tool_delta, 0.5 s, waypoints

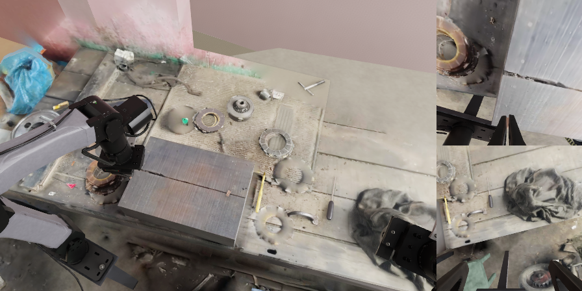R 338 538 126, 21 88 43, 89 2 -46, 92. L -233 720 359, 0 100 -1, 100 0 -5, 4. Camera 861, 0 85 52, 100 0 0

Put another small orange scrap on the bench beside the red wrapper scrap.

R500500500 L547310512500500507496
